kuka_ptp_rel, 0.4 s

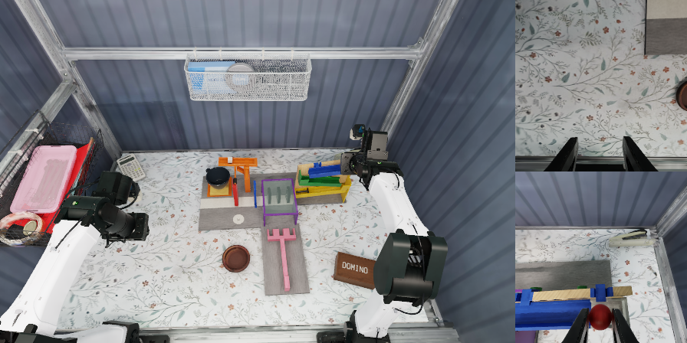R joints -6 99 86 -29 -3 -5, 486 -349 235, 74 -2 -67, -2 -100 1, 20. L joints -7 73 74 -75 -4 -5, 254 285 218, 29 1 -96, 0 -100 -2, 39. Camera -113 -45 925, 63 0 -78, -2 -100 -1

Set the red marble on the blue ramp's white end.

R: PTP_REL {A1 -0.25, A2 -0.06, A3 -0.20, A4 0.16, A5 -0.24, A6 0.20}
R: GRIP(16.6)
L: GRIP(39.7)
